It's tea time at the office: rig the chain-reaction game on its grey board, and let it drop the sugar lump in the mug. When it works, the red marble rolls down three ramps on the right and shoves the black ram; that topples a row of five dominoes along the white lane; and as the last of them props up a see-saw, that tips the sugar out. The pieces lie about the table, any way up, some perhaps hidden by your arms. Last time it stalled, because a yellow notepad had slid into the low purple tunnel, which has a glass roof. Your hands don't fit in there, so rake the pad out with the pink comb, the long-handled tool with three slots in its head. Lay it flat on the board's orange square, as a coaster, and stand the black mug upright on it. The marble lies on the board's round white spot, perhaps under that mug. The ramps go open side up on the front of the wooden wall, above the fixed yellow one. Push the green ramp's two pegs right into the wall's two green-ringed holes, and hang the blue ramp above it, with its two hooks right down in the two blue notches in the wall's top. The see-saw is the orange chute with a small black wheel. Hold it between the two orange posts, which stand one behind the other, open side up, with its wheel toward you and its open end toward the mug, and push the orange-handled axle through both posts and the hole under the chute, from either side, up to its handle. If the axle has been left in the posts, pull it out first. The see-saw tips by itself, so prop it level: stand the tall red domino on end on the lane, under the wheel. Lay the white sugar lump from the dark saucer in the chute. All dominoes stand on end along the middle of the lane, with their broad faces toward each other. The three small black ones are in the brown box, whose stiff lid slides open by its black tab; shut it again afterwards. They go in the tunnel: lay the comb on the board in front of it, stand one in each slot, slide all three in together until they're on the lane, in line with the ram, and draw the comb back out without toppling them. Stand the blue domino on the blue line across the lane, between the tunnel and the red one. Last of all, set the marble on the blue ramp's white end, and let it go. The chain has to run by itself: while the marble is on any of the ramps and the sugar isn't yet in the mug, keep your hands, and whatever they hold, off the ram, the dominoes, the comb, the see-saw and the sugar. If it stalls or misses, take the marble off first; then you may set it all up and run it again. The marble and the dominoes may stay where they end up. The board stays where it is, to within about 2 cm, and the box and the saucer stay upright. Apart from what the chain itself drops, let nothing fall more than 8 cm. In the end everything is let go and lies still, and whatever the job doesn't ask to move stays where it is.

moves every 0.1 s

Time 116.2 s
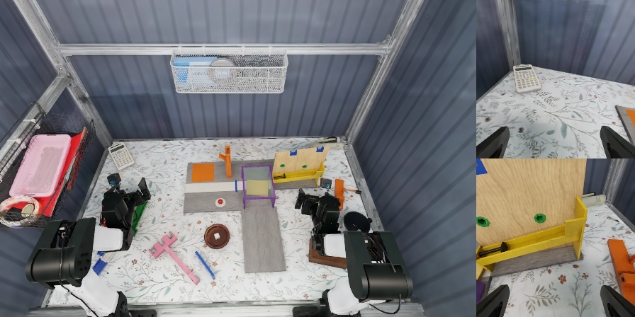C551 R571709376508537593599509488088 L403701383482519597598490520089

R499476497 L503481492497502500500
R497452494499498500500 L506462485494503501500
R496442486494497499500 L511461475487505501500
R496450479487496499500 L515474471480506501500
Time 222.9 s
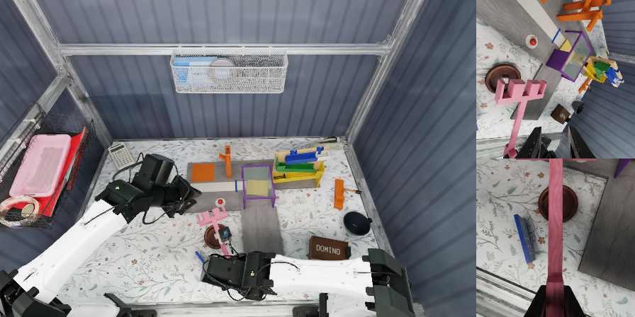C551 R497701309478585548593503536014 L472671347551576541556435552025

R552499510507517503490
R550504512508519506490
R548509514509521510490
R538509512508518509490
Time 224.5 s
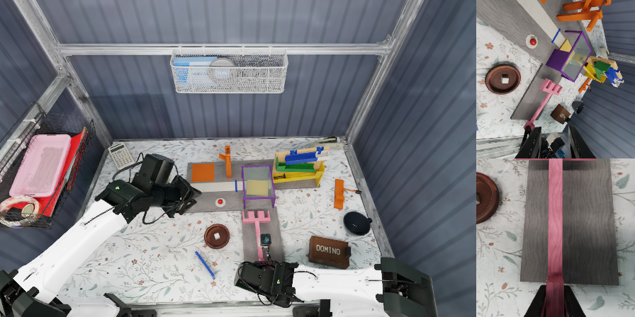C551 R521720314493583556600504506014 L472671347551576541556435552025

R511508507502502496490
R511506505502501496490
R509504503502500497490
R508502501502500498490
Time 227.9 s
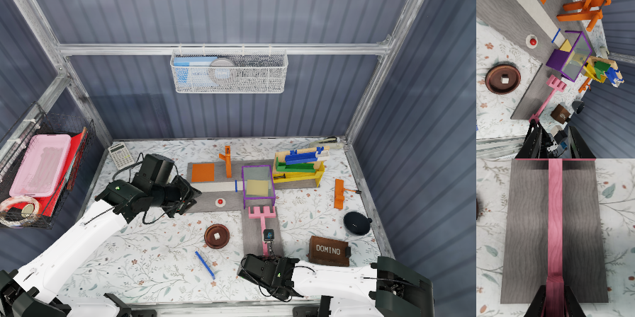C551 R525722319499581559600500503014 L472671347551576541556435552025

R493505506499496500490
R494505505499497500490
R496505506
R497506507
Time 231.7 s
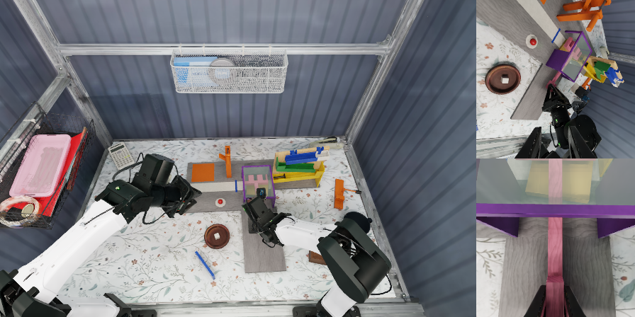C551 R522724358498581558600499505014 L472671347551576541556435552025

R491491534503499503490
R491491530503498503490
R490491526503498503490
R493494523501499502490
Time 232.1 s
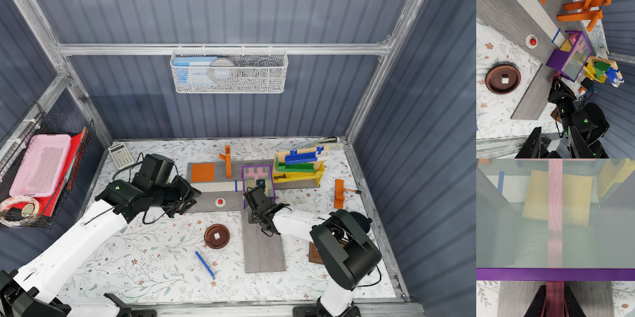C551 R522724366498581558600499504014 L472671347551576541556435552025

R494497519500499502490
R494497514
R495499508498499501490
R495500505496499501490
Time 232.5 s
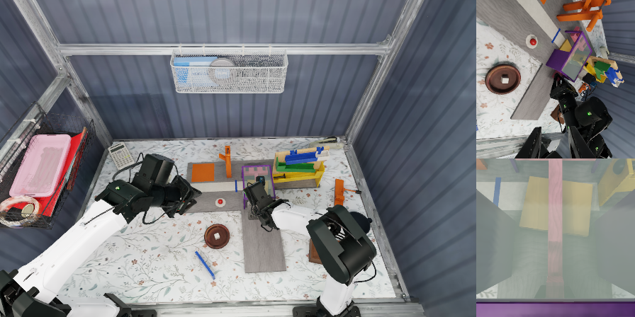C551 R522724369498582557600499504014 L472671347551576541556435552025

R494500505495499502490
R495501504494499502490
R497503501494499501490
R498505500495499501490
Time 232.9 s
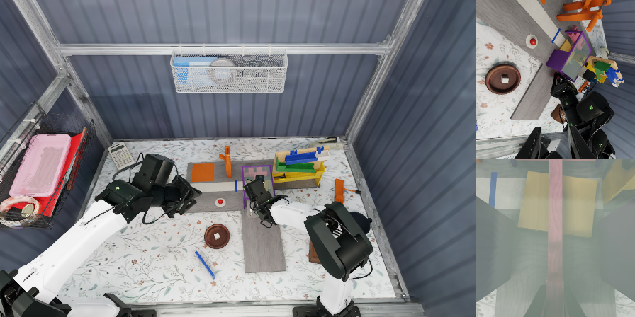C551 R522726370499585553600499504014 L472671347551576541556435552025

R499506499496500500490
R499505499496500500490
R498502500
R498502500
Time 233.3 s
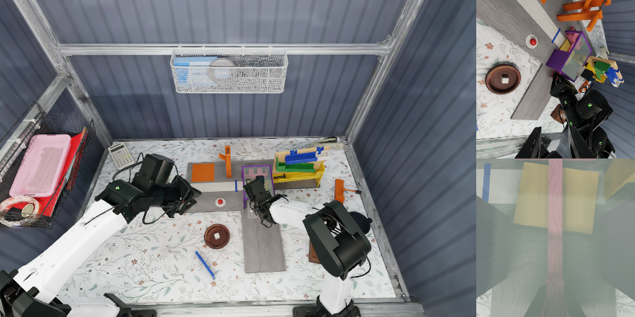C551 R522727369499586551600498504014 L472671347551576541556435552025

R498502500
R498502500
R498502500
R498502500
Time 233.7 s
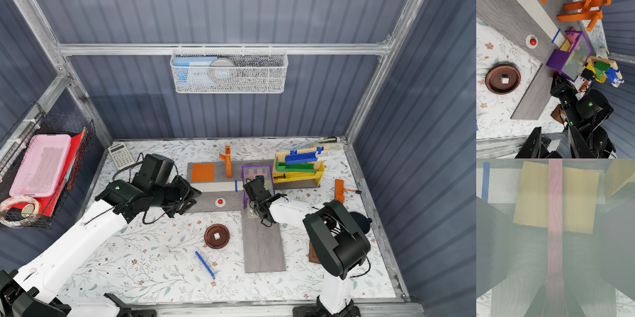C551 R522727369499587550600498504014 L472671347551576541556435552025

R498502500
R498502500
R498502500
R499502499
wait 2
R501500490501500500509
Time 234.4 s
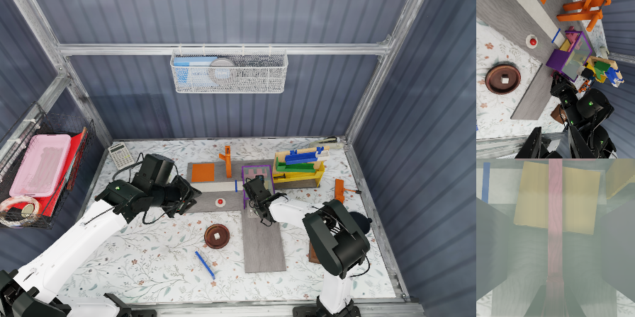C551 R522727370499587550600498504014 L472671347551576541556435552025

R503498480502501500500
R504499474
R505499469
R505499469
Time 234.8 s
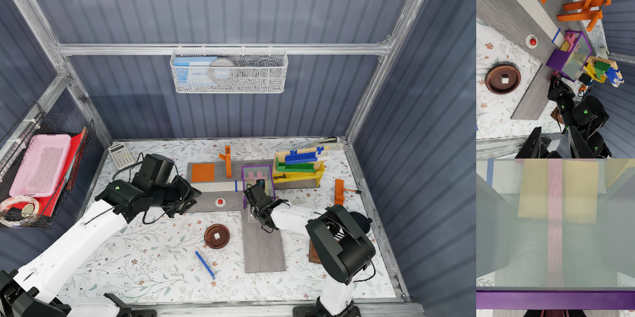C551 R522727366498585552600500504014 L472671347551576541556435552025

R507500472
R507500476
R507500479
R506500480
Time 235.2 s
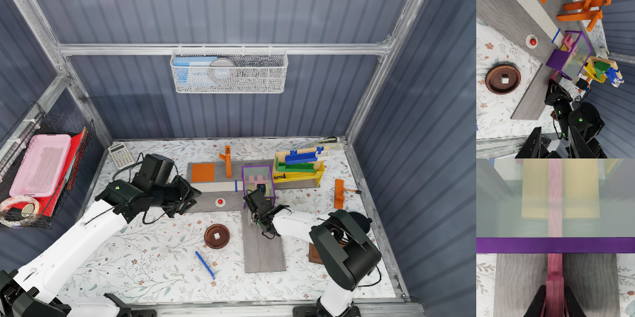C551 R522727361498585552600500504014 L472671347551576541556435552025

R506500479497501499500
R505500479497501499500
R506501481497500499500
R505501481497499498500
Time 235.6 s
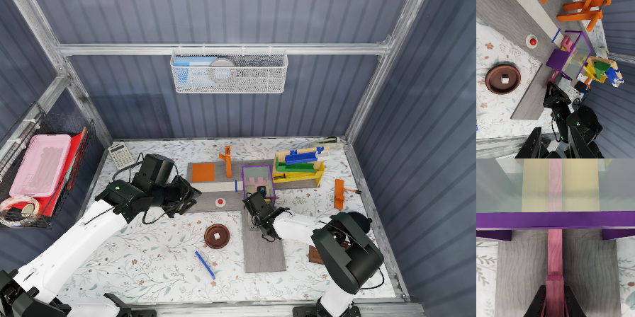C551 R522727358497585552600501503014 L472671347551576541556435552025

R504502481497499498500
R503502482497499498500
R504502483497499498500
R505502485497499498500
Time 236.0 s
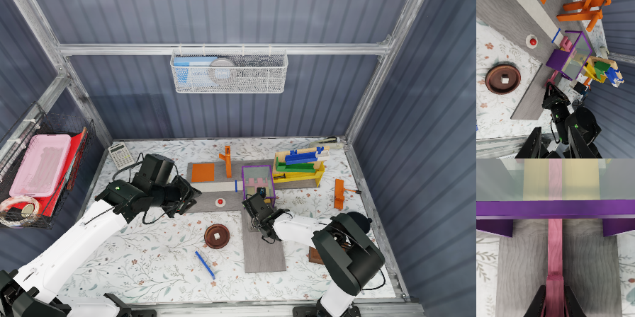C551 R522727357497585552600501504014 L472671347551576541556435552025

R505502485497499498500
R505502486497499498500
R505502486497499498500
R505502486497499498500
R505502486497499498500
R505502486497499498500
R504501488497499498500
R503501492
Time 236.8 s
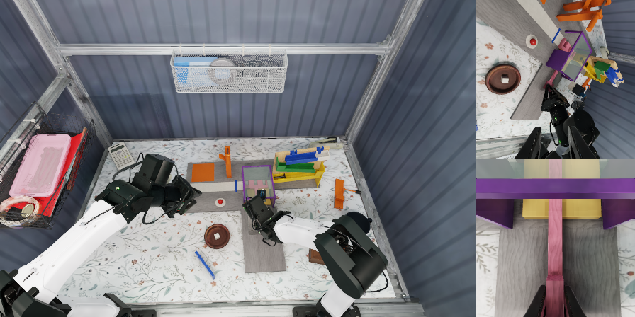C551 R522727355497586551600500505014 L472671347551576541556435552025

R503501496
R502501497
R502501497
R502501497
R502501497
R502501497
R502501497
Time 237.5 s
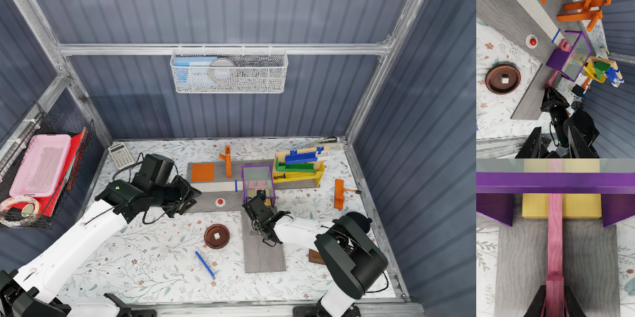C551 R522727354498586551600500505014 L472671347551576541556435552025

R502501498
R502501499
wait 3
R503502494499501499500
R506503489498502498500
